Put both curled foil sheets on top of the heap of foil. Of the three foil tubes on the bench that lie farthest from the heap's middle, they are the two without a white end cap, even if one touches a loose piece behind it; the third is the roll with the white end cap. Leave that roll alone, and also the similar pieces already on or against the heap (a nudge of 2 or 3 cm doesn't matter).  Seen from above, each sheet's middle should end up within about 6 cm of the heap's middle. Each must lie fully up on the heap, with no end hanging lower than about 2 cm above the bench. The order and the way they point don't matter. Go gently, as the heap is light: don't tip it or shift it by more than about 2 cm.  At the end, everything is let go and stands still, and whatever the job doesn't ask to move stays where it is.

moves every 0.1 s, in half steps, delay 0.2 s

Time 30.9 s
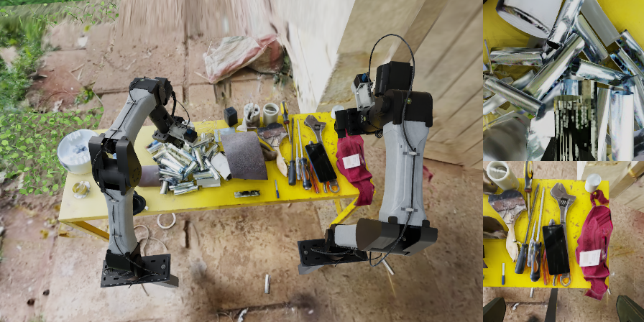C563 R573665359497590544599499511092 L446716373529594479450496413016

L495512512504506498500
L495512514504506498500
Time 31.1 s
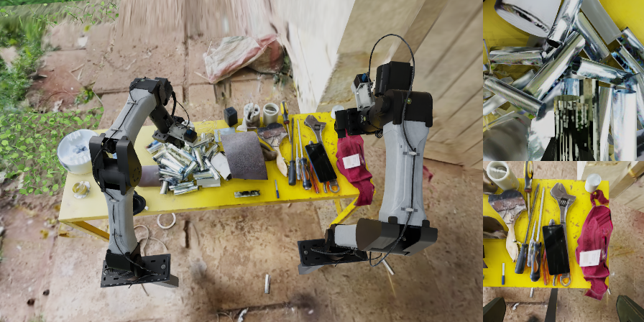C563 R573665359497590544599499511092 L445717374529594479450496414016

L497508510504506498500
L499506506
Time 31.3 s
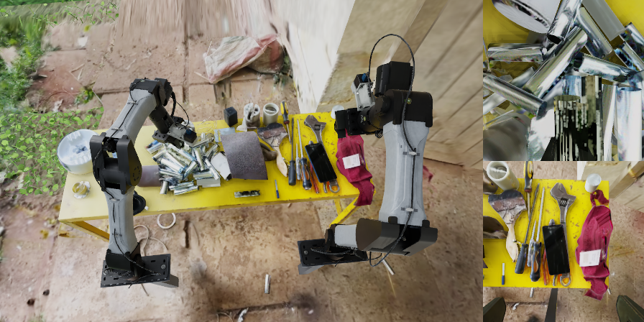C563 R573665359497590544599499511092 L445718375529594480449497414016

L502502504
hold
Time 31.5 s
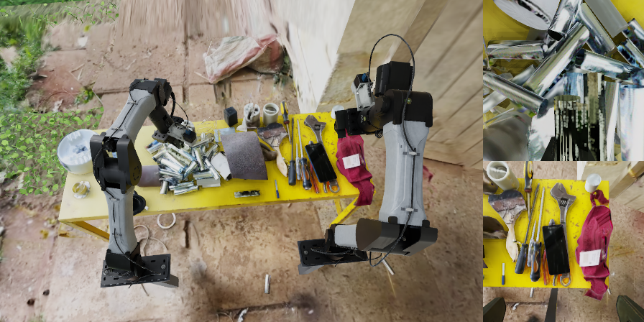C563 R573665359497590544599499511092 L445719375529594480449497414016

hold
L502508502
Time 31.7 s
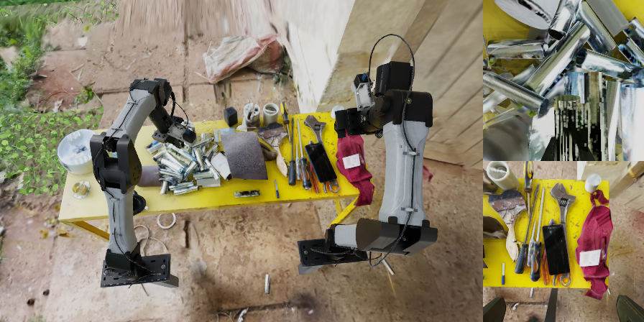C563 R573665359497590544599499511092 L445719375529594480449497414016

L502516502
L500520498
